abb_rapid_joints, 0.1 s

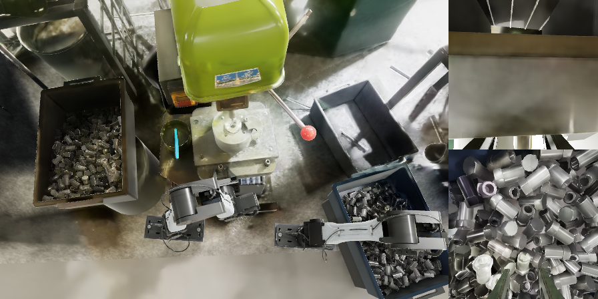R joints -88 125 57 -8 0 1, 11 -606 -101, 0 -24 -97, -100 -2 0, 31. L joints -71 106 26 -1 -68 100, 219 76 14, 90 25 -37, -27 96 0, 46. Camera -93 14 1183, 32 5 -95, 6 -100 -3
T_ROB_R: MoveAbsJ [-88.1,125.5,56.9,-7.5,0.3,0.6], vmax, fine, tool0;
T_ROB_R: g_MoveTo 31.0;
T_ROB_L: MoveAbsJ [-70.9,106.0,26.0,-0.5,-67.9,100.3], vmax, fine, tool0;
T_ROB_L: g_MoveTo 46.4;

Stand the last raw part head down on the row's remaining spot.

T_ROB_R: MoveAbsJ [-88.1,123.4,56.8,-9.2,0.3,0.6], vmax, fine, tool0;
T_ROB_R: g_MoveTo 31.8;
T_ROB_L: MoveAbsJ [-71.0,101.1,24.0,0.3,-67.5,101.2], vmax, fine, tool0;
T_ROB_L: g_MoveTo 48.2;
